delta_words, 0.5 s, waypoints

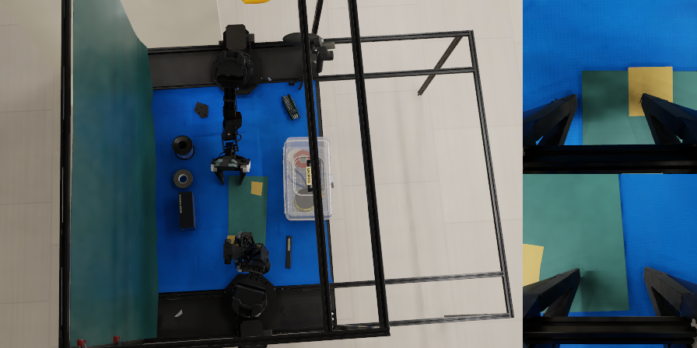R -118 2540 542, 3 65 -76, -99 10 4, 61. L -100 2539 264, -50 86 8, -1 -9 100, 61. Camera 2556, 0 98 22, 100 0 0

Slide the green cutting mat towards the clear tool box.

R right 17 down 3 away 3 tipaway 1 L left 2 down 1 away 9 tipnear 1 ccw 1 open 1
